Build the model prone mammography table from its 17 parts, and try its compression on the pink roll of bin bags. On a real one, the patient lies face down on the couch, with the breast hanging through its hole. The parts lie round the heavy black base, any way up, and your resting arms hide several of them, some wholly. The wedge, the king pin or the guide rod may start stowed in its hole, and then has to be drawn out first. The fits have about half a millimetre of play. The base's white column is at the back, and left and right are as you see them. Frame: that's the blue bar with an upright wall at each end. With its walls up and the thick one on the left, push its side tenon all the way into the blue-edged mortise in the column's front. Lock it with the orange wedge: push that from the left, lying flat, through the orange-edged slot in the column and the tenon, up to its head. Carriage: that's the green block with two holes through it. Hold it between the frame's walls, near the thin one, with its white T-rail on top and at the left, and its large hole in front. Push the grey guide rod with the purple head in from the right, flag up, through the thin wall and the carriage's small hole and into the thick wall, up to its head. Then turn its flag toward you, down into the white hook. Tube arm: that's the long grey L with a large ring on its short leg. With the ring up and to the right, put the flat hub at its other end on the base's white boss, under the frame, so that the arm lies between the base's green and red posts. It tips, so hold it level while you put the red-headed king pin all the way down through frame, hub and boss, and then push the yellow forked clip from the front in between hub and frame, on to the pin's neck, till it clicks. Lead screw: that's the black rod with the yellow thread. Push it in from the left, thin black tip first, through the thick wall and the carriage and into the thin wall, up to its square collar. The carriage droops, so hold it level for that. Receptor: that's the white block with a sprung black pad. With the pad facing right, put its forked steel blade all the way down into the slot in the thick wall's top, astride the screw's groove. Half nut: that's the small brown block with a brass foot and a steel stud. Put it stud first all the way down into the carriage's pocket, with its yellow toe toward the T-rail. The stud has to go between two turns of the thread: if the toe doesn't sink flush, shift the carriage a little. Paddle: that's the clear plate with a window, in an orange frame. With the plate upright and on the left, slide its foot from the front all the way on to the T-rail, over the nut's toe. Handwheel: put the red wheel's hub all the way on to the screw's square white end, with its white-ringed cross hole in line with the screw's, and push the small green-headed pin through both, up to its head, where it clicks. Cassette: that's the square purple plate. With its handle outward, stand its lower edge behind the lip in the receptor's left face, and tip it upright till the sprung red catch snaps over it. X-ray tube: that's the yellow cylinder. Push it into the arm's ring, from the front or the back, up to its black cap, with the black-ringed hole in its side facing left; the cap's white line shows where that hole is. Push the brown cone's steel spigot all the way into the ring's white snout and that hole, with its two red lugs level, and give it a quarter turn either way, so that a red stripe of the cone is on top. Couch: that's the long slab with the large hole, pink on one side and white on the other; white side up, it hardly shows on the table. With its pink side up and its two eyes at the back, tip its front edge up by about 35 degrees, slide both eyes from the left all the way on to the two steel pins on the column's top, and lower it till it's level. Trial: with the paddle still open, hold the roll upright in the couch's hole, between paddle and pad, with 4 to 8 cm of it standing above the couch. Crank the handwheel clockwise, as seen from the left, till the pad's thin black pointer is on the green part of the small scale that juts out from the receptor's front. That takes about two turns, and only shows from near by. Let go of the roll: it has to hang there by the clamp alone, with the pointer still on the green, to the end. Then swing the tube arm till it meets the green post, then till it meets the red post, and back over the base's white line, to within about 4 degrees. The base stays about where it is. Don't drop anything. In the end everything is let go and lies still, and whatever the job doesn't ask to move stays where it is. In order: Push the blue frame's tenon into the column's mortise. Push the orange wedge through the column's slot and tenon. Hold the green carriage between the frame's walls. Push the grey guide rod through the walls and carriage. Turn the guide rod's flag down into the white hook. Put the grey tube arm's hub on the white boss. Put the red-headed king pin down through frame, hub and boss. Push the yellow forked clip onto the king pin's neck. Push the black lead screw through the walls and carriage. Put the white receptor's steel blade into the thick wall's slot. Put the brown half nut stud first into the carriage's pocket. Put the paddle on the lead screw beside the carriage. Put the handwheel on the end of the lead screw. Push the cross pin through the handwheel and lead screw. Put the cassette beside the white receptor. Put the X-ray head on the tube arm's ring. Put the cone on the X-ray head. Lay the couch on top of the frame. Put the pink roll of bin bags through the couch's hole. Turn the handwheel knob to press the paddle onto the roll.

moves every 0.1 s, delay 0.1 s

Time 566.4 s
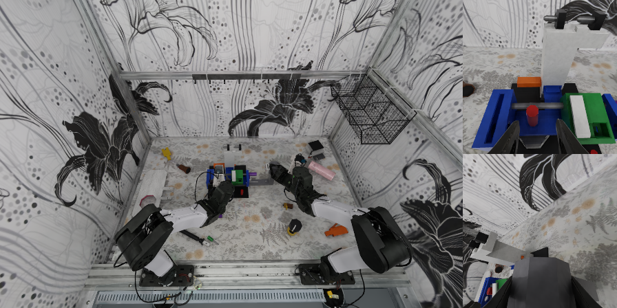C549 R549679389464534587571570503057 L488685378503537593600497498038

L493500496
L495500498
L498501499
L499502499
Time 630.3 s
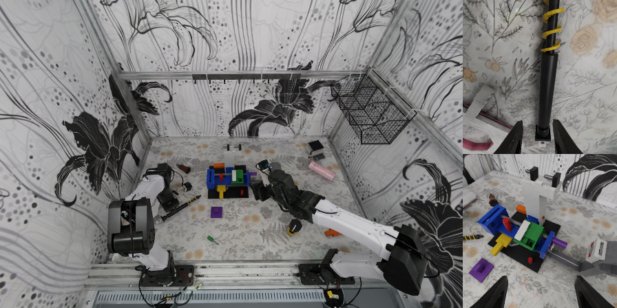C549 R526667365459553574588501548073 L429708352497600501562502421031

L473478473498505499500
L476482473499505499500
L480485476500505499500
L485489478500505500500
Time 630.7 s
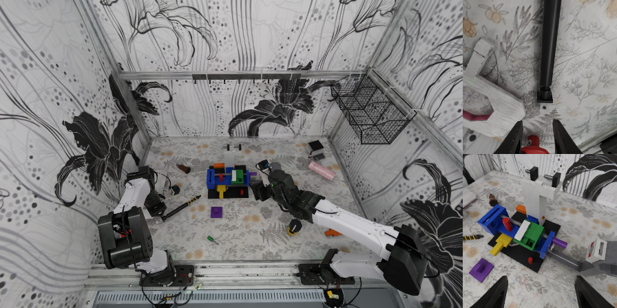C549 R526667365459553574588501548073 L419702344498600499562500422031

L493492484500504499500
L498500489500504500500
L501505494
L501508496
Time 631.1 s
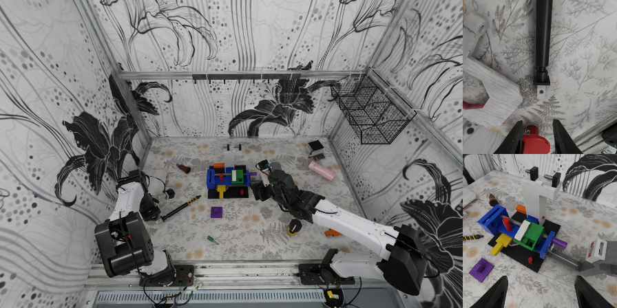C549 R526667365459553574588501548073 L414701339499600498560499420031

L499505500
L498504502
L498505502
L499505501
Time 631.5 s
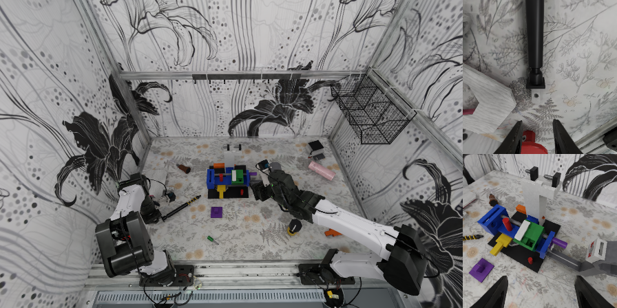C549 R526667365459553574588501548073 L414704337499600497559499419031

L499505501
L499502502
L499500503
L499498502
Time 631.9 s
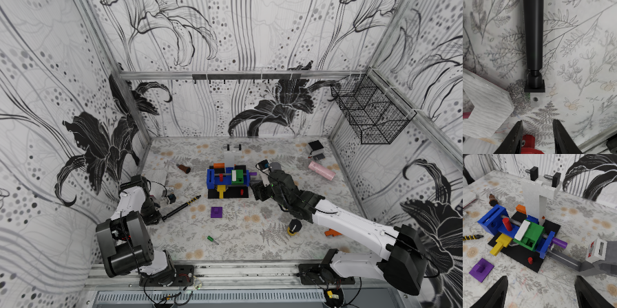C549 R526667365459553574588501548073 L414707337498600498559499419031

L500498501
hold
hold
hold
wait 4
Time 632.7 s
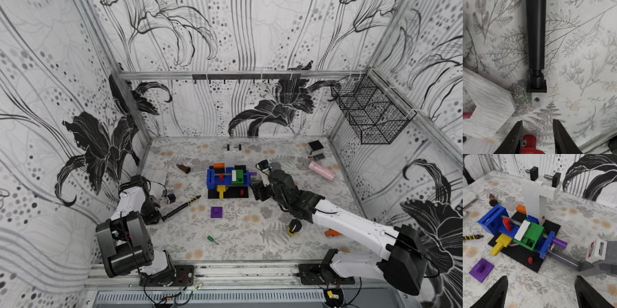C549 R526667365459553574588501548073 L414706338498600499559500419031

hold
hold
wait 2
L501509501
L502516502
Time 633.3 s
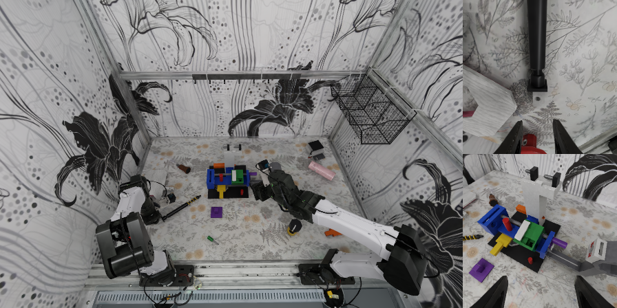C549 R526667365459553574588501548073 L414706338498600500559501419031

L502519503
L500518505
L499517506
L500516505
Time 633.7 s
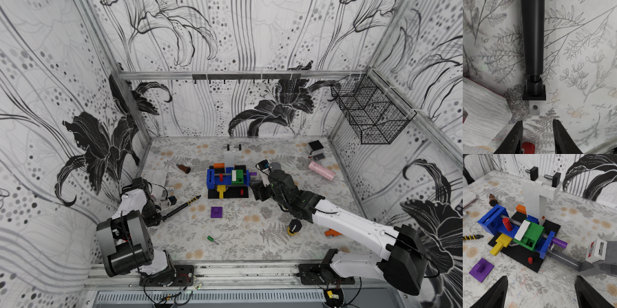C549 R526667365459553574588501548073 L414710337498600499559501419031

L500514504
L500514503
L500513503
L500514502
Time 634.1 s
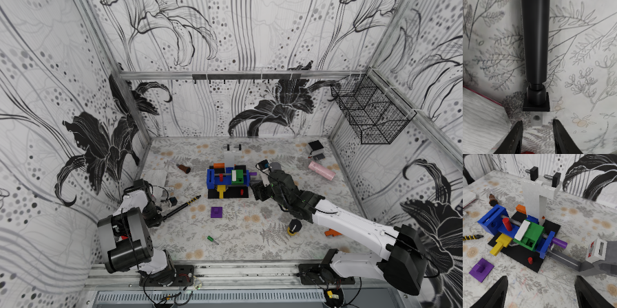C549 R526667365459553574588501548073 L414714338498600500559502419031

L500512502
L500509502
L500507502
L501505502499499499469
